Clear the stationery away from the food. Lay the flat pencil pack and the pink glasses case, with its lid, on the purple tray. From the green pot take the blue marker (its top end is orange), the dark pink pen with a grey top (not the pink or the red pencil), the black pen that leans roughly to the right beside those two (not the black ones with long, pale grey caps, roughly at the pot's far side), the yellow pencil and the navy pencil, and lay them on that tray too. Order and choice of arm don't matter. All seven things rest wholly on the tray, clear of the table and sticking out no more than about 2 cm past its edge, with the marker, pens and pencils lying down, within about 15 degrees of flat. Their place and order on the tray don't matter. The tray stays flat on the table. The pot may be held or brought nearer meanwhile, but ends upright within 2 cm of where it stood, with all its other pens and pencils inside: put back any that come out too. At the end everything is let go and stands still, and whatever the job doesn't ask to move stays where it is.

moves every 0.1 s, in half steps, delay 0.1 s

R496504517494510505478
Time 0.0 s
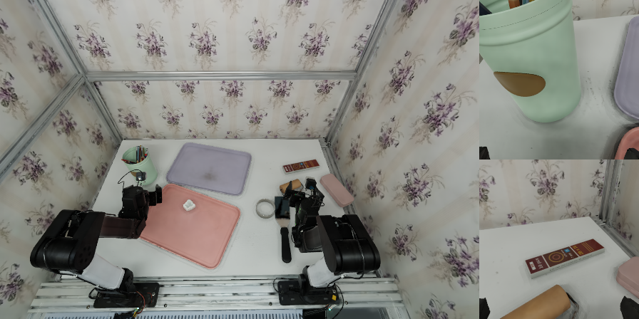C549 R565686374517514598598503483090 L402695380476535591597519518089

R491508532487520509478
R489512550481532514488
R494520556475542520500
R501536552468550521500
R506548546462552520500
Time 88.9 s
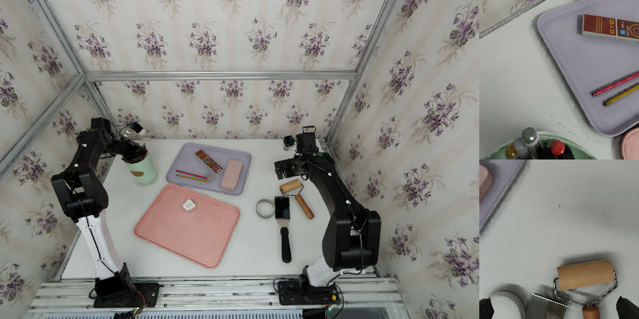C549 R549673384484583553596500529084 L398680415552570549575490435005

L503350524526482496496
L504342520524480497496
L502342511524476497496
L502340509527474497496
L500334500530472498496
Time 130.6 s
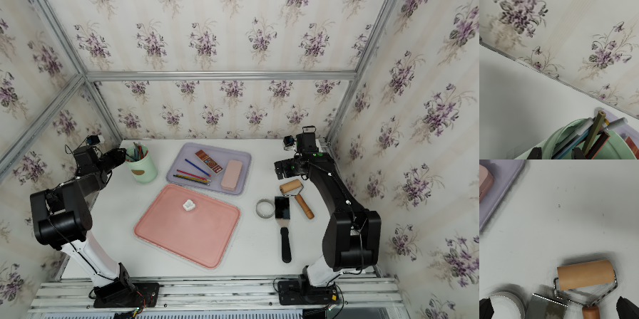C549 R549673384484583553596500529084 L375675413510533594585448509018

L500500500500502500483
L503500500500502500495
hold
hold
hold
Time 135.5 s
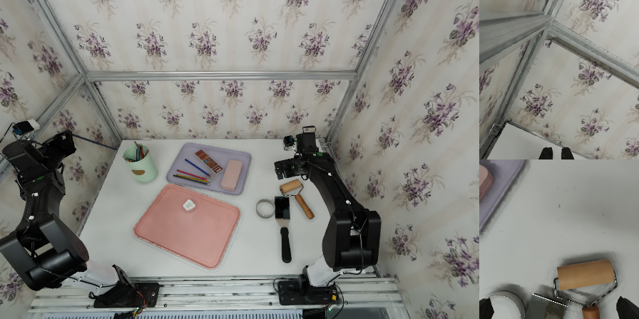C549 R549673384484583553596500529084 L353627391490502599588453510004

L499508490506500495497
L500522503502502493497
L498528504498502491497
L498528504496502493497
L498528504496500493497
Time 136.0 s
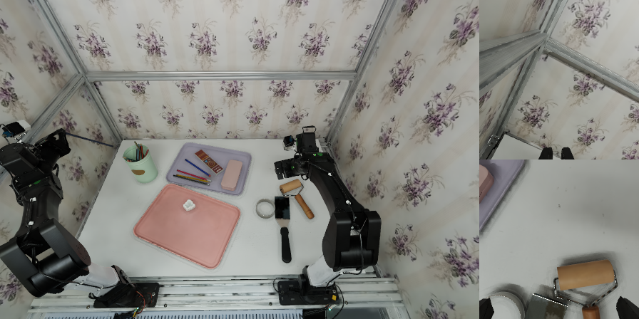C549 R549673384484583553596500529084 L353623388489496599588453508004

L498526504498500494497
L497522503
L496512504
L496506504
L496506504
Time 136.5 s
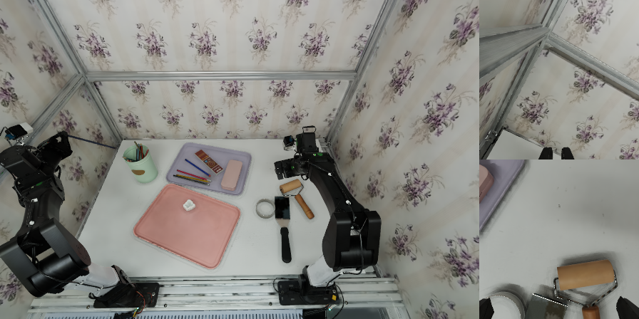C549 R549673384484583553596500529084 L353626388489497599587451508004

L497506503
L499504501
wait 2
L506484486500500500506
L514466471
L541456459497506508500
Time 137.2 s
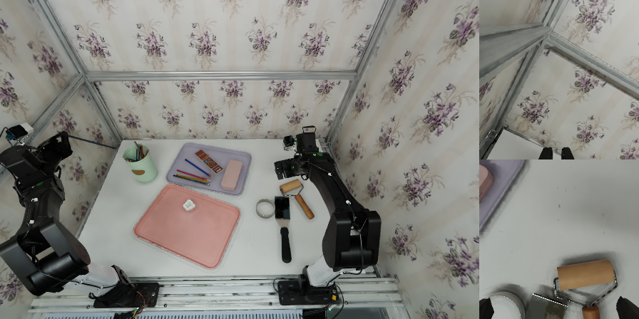C549 R549673384484583553596500529084 L353627388489498599587451508004

L567446449495512518500
L566452457495514521500
L574476469491520529500
L580500482487524533500
L592512486484528539500
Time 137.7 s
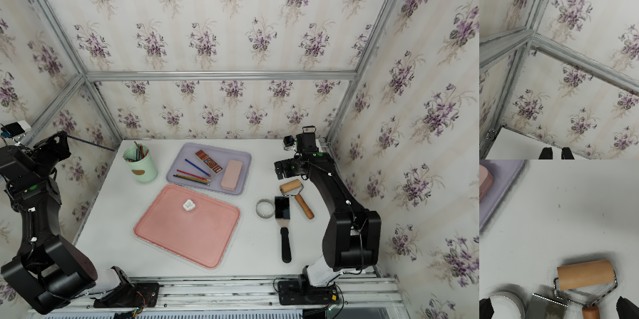C549 R549673384484583553596500529084 L360619381493498600591458505004

L603510483483532544500
L603512481483532547500
L600516480484532549500
L599520485484534549500
L597520489487534549500
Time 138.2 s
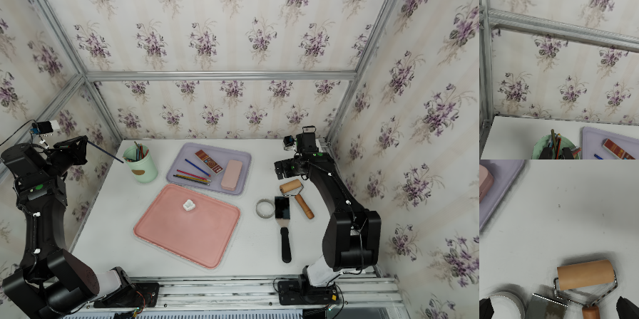C549 R549673384484583553596500529084 L376623379510509599598480492004

L594520491487532549500
L594522491489532550500
L590526495490530552500
L584530498491528550500
L554518495493520538500
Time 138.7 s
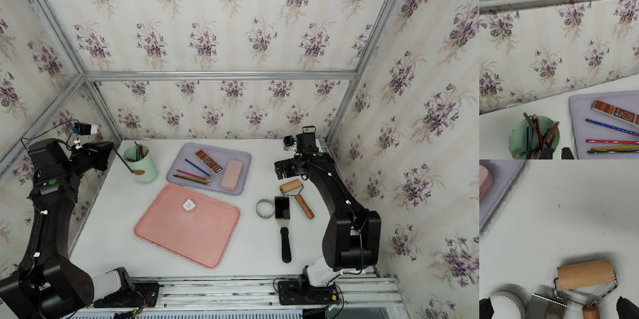C549 R549673384484583553596500529084 L394632380527524593596504471004

L548522500493518538500
L552528507492520539500
L542526508494516532500
L552534507492520534500
L552536507492520536500
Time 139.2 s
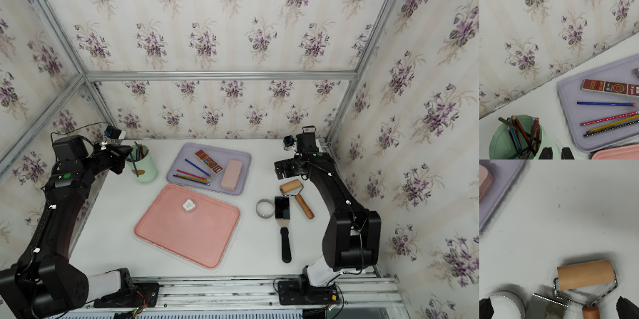C549 R549673384484583553596500529084 L407640382536537586586523454004

L541526507494516532500
L550530509492518534500
L552532510492520536500
L541522509495516531500
L548530509492518534500
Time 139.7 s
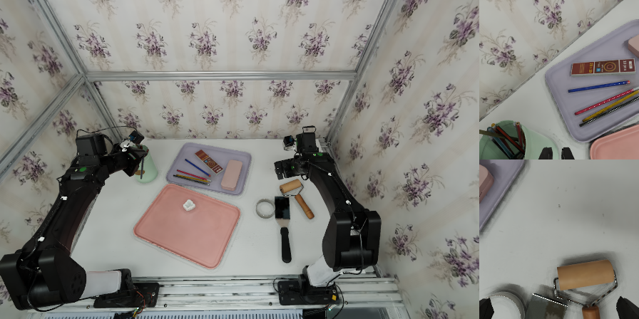C549 R549673384484583553596500529084 L417648384538549579574535442004

L549534510492520536500
L539522508495516531500
L548528509494520532500
L549534507492520536500
L539522508494516529500
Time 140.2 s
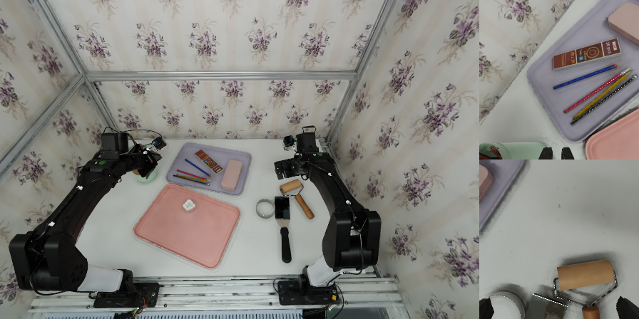C549 R549673384484583553596500529084 L427656387538560571558544432004

L548530509491518532500
L548534509491520535500
L538524509493516531500
L545534506491520532500
L548538506489522536500
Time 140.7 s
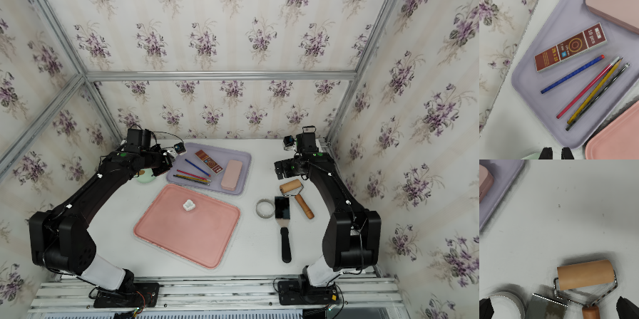C549 R549673384484583553596500529084 L438665390534570562540549423004

L538526507493518531500
L545534506491520532500
L547538504489520536500
L538526507493518531500
L545534506490520533500
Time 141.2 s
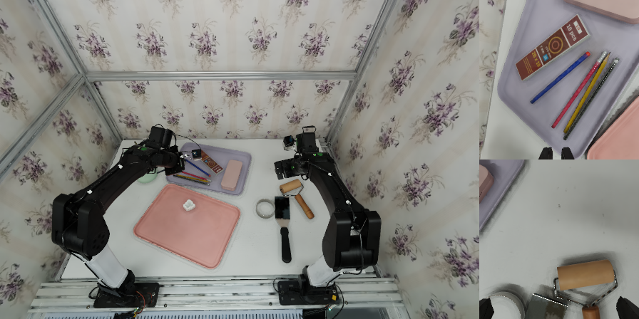C549 R549673384484583553596500529084 L447672393528579555520551416004

L547540501488522538500
L537528502490518531500
L541538501488520532500
L544542498487522536500
L535530501490518531500
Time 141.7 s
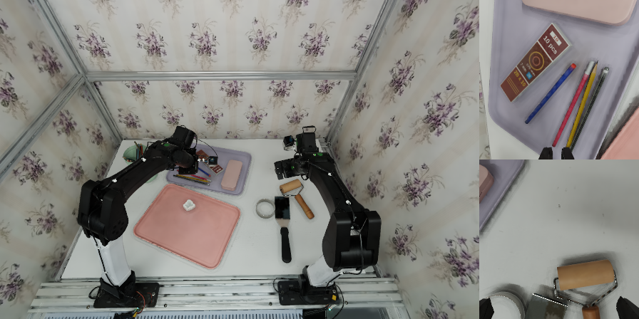C549 R549673384484583553596500529084 L457680395521585548502549413004

L540540500488520535500
L543544494484522539500
L533532498487518533500
L533546492485518535500
L528558486484518536500
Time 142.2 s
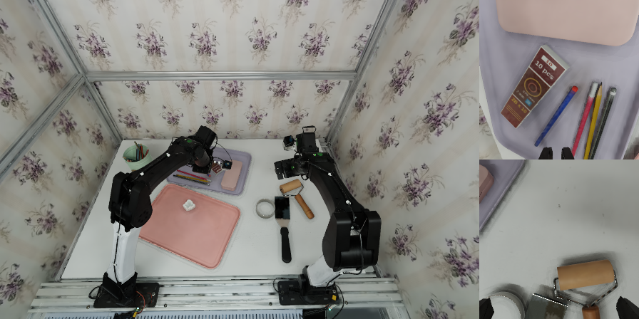C549 R549673384484583553596500529084 L468688400510590542481543412004

L523546490487516530500
L509554486489512523500
L497558479489508518500
L494560484492506512500
L495572486492504509500
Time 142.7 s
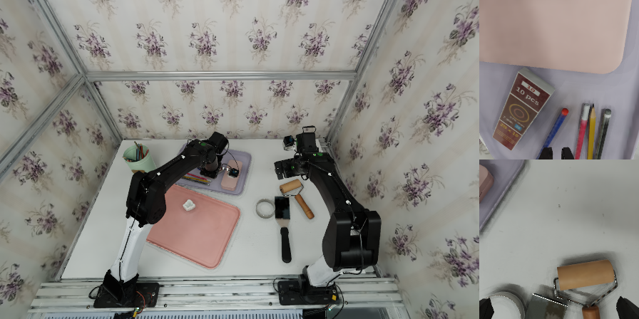C549 R549673384484583553596500529084 L473697400503593538470537412004

L501574492494502508500
L507570499495502507500
L511562503497502505500
L510558502497502505500
L507544493494502505500
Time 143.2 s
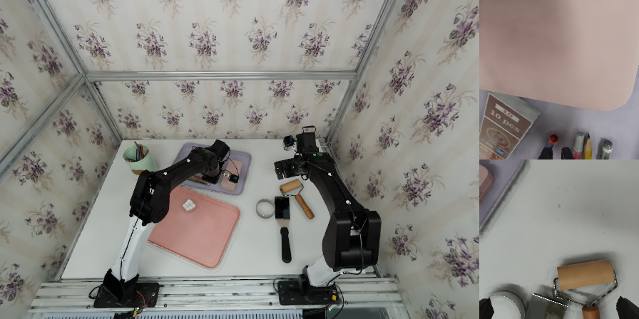C549 R549673384484583553596500529084 L473708402500593538470536412004

L505532488493502504500
L503524482491504505500
L503518482491504505500
L501518480491504505519
L501518480491502505519
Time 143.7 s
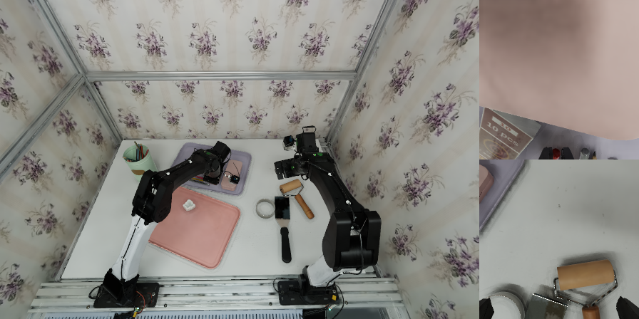C549 R549673384484583553596500529084 L473711403500592539469537412007

L500516482493502504512
L500510484493502504500
L498504491
L498502494
L500476497
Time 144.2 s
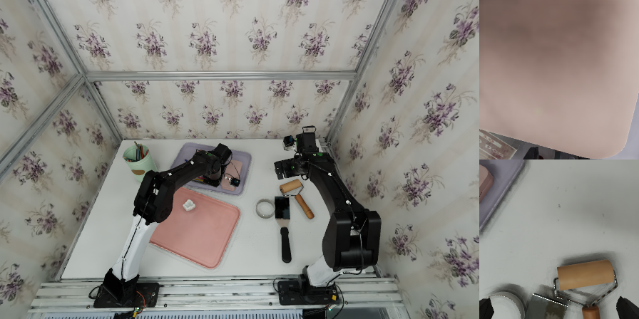C549 R549673384484583553596500529084 L473713400498594535468533411022

L501450499
L503414497
L505388493
L503386492
L502392490
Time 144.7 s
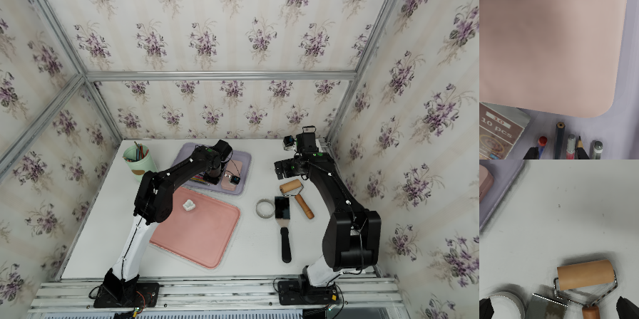C549 R549673384484583553596500529084 L473708399497594533467530411022

L498418489
L495440491
L498454494504498496500
L500452500507498493500
L503452503509498492500
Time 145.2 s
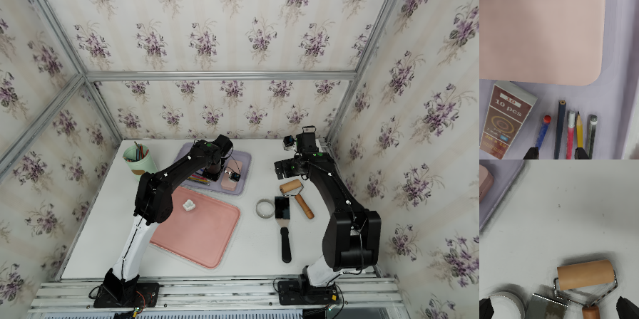C549 R549673384484583553596500529084 L473701398496595531466528410022

L503452503509498492500
L501456504509498495500
L500470503507498496500
L500490503
hold
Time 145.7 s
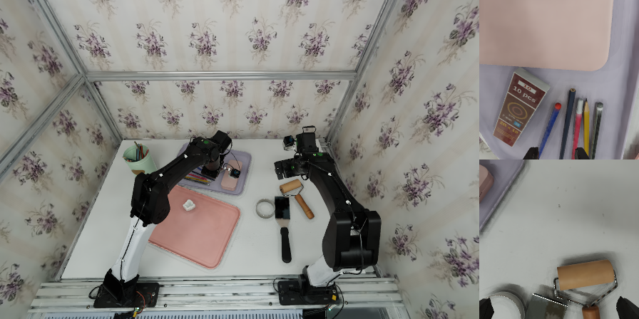C549 R549673384484583553596500529084 L474694398499594535467533411022

L499510501
L499510501
L499508501
hold
hold
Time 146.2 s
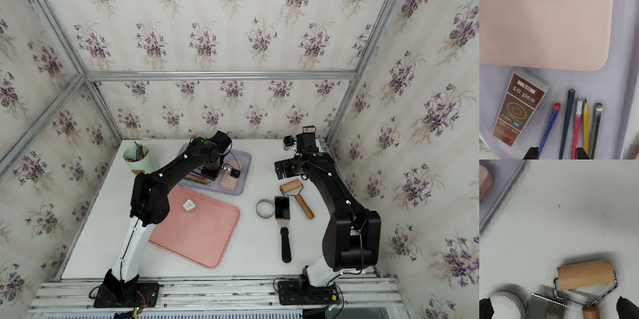C549 R549673384484583553596500529084 L474694398499594535468533411022

hold
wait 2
L482494492501490492508
L463488482501480483508
L445472474503470473505
L439448482511462464500
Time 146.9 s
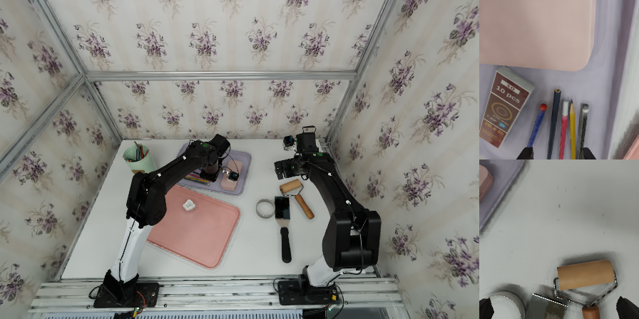C549 R549673384484583553596500529084 L470697394498594533472531409029

L437438492517458458500
L440446492515456457500
L445454490512458457500
L447460488512458457500
L446462487511458458500
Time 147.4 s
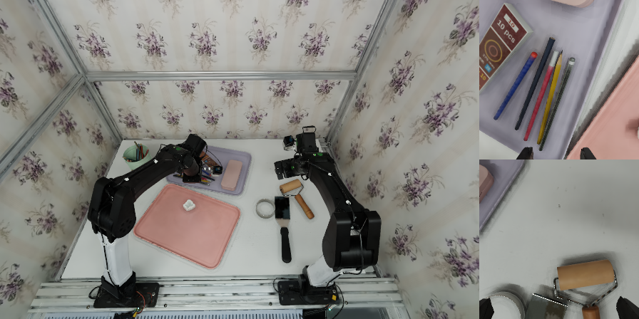C549 R549673384484583553596500529084 L457689389506592539500539408029

L443458487512458457500
L443456487512458457500
L443456487512460457500
L444458485511460458500
L444460485511460458500
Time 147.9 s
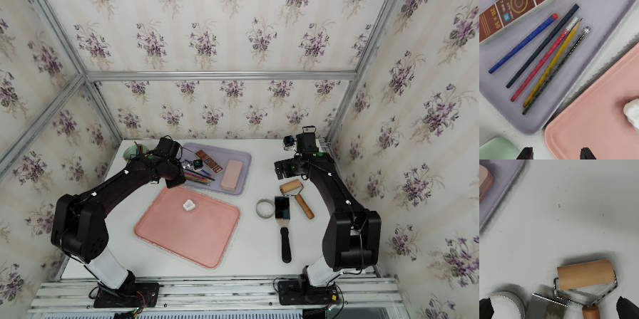C549 R549673384484583553596500529084 L441682382515587548538540416029

L443460484511460458500
L442460482511460458500
L442460482511460458500
L442460482511462458500
L442462482511462458500
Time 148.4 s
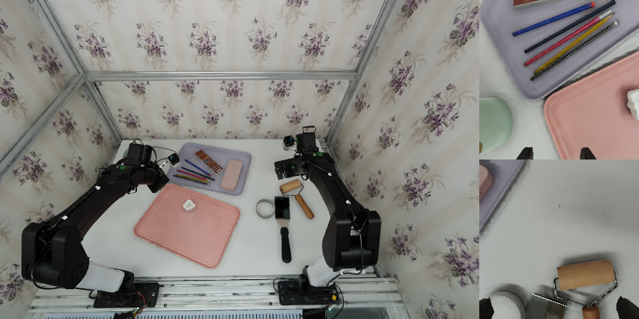C549 R549673384484583553596500529084 L427676376519580557567532433029

L440462481509462459500
L440462481509464459500
L444462483509466459500
L464472489507476469500
L474476491507480472500
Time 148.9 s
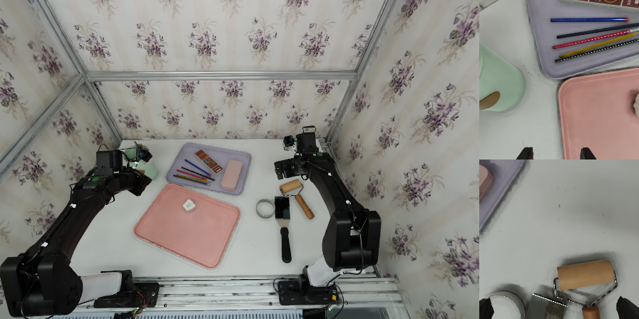C549 R549673384484583553596500529084 L413670371519573566588518456029

L476480494506484476500
L469482493507482478500
L472480493507484481500
L486486496505492485500
L489486499505494488500
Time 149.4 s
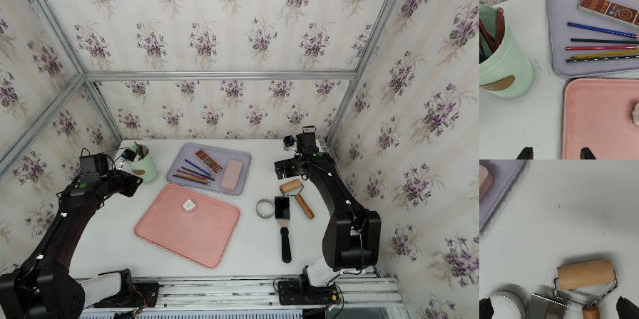C549 R549673384484583553596500529084 L407667368518569570595507469029

L490490501503494489500
L487488498503494489500
L486488496505494490500
L486490496503494489500
L488492495503494489500
